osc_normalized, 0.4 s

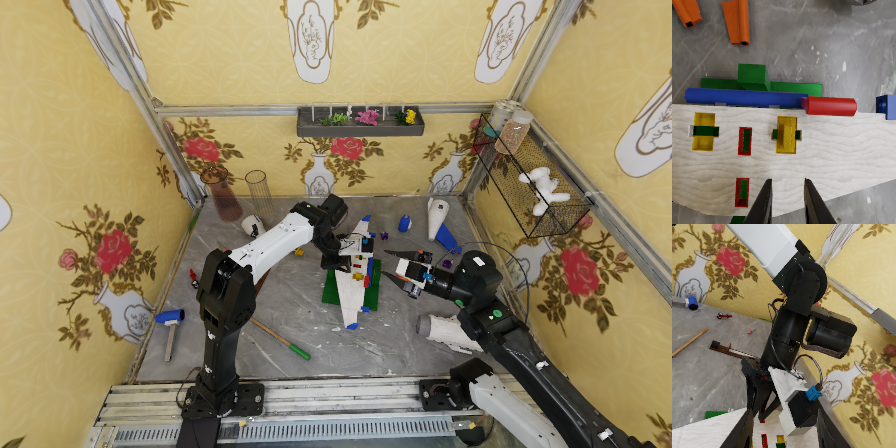R 221 -106 313, 49 87 -9, 76 -38 52, 43. L 308 -23 153, -10 -47 -88, -99 14 3, 21. Camera -109 17 849, 64 -1 -77, -2 -100 0

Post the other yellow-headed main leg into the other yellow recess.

[0.178, 0.168, -0.183, -0.078, 0.176, -0.041, 0.07, 0.032, 0.197, 0.215, -0.003, -0.009, 0.175, 0.52]
